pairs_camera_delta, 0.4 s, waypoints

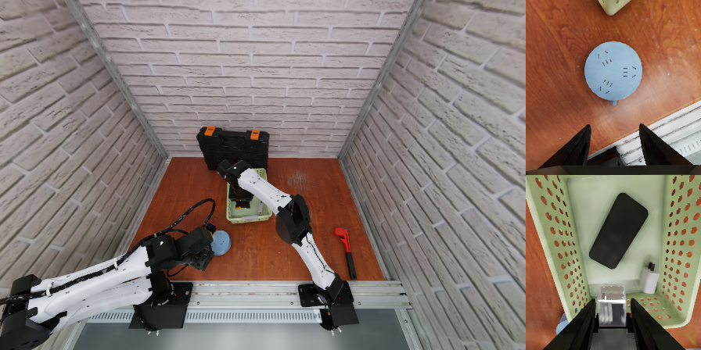R -93 110 789, 0 47 88, 100 -2 1, 43. L -231 314 667, 13 41 90, 88 37 -29, 62. Camera 800, 1 -63 -78

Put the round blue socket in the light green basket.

R: position x=+0 y=+29 z=+34 rotation rx=-0.1 ry=-0.1 rz=+0.1 grip=-43 | L: position x=+6 y=+19 z=+35 rotation rx=-0.1 ry=-0.6 rz=-0.1 grip=-31
